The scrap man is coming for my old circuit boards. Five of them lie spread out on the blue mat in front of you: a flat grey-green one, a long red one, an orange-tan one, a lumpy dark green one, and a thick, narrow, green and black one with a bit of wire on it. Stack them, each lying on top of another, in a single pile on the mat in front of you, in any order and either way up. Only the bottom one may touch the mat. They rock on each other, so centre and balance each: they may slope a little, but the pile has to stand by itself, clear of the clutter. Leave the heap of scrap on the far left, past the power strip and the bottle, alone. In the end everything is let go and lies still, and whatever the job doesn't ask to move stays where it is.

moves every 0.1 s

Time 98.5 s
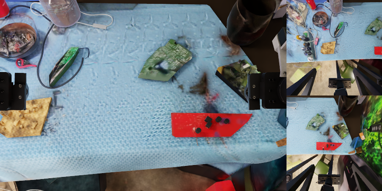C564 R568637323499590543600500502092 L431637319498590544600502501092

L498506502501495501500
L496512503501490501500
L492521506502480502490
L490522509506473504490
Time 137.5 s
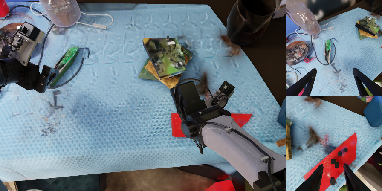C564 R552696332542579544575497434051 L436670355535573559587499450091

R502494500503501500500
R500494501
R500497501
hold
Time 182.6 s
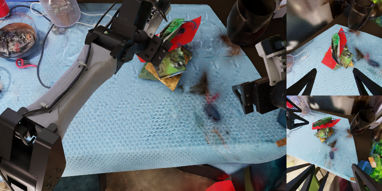C564 R565649334476573564594501535091 L506661371536571560580510441091

L457450443500499493500
L461457443498500494500
L464465443497500495500
L470472449496501495500
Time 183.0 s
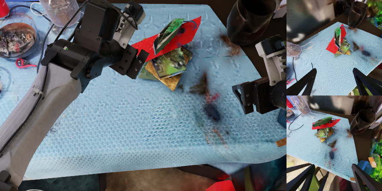C564 R565649334476573564594501535091 L492651355536572560582506444091

L474478454496501496500
L481481463497502496500
L486483469498502496500
L493484478500503496500
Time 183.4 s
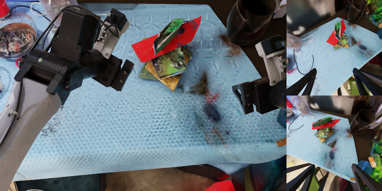C564 R565649334476573564594501535091 L485649346536575556583501445091

L497485485501503497500
L500485490503503497500
L501484492503503497500
L501483492504503497500
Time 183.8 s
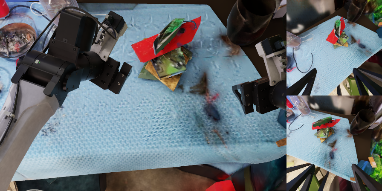C564 R565649334476573564594501535091 L485649345536576554583500444091

L501483493504503497500
L500484494504502497500
L500488496503501498500
L500495499
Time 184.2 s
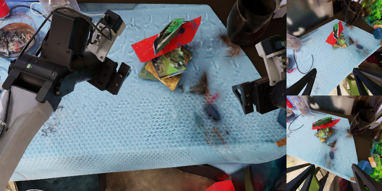C564 R565649334476573564594501535091 L485645343539573556582500443091

hold
hold
hold
hold
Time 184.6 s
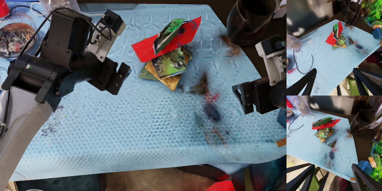C564 R565649334476573564594501535091 L485645343539573556582500443091

hold
hold
hold
hold
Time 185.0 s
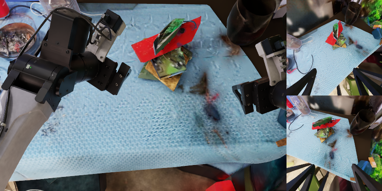C564 R565649334476573564594501535091 L485645343539573556582500443091

hold
hold
hold
hold
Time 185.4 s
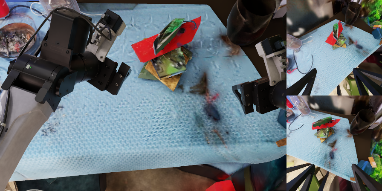C564 R565649334476573564594501535091 L485645343539573556582500443091

done
